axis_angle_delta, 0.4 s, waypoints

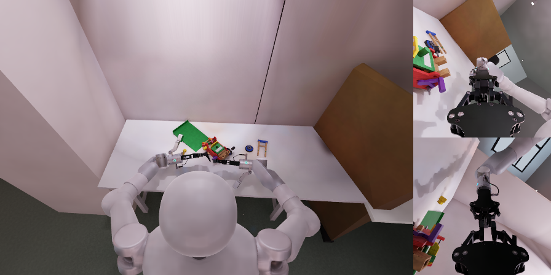R 491 -44 145, 9 100 0, -54 5 84, 13. L 526 18 159, 12 -98 14, -53 5 84, 16. Camera -122 -31 1109, 63 4 -78, 4 -100 -1

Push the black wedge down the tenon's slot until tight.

right position: -0.1 -1.4 -0.2; rotation: -0.99 -0.11 0.05 0.2; gripper: 1.2
left position: 0.1 0.1 0.0; rotation: -0.64 -0.51 0.58 0.6; gripper: 0.4
